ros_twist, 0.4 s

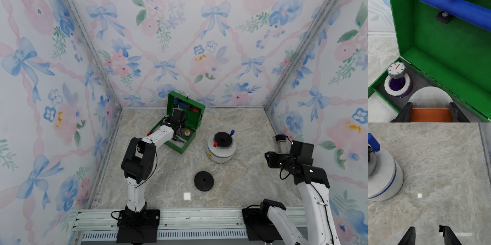R 233 -334 218, 65 0 -76, 0 -100 0, 34. L 519 130 141, 78 1 -62, 2 -100 1, 43. Camera -94 95 902, 61 -2 -79, -1 -100 1

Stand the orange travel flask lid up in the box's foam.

right_twist: {linear: {x: 0.000, y: 0.000, z: 0.000}, angular: {x: 0.00, y: 0.00, z: 0.00}}
right_gripper: {position: 0.035}
left_twist: {linear: {x: 0.011, y: -0.005, z: -0.025}, angular: {x: -0.03, y: -0.05, z: 0.01}}
left_gripper: {position: 0.033}
